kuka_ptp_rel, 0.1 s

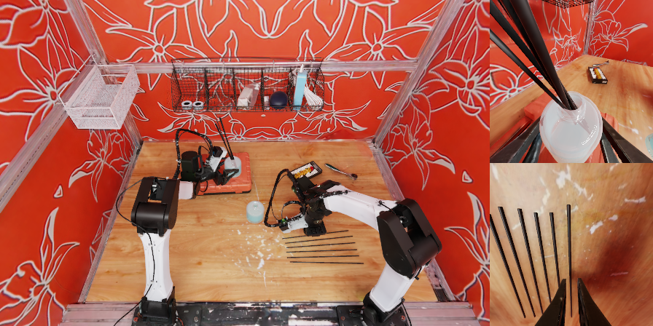R joints 29 102 66 -54 0 -67, 265 -155 31, 0 -1 -100, 99 11 -1, 16. L joints -6 125 70 36 53 14, 515 123 104, 50 -84 -20, -85 -52 3, 67. Camera -130 69 877, 65 0 -76, 0 -100 0

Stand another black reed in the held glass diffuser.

R: GRIP(16.2)
L: PTP_REL {A1 0.01, A2 0.22, A3 -0.03, A4 0.44, A5 0.01, A6 0.00}
L: GRIP(57.4)
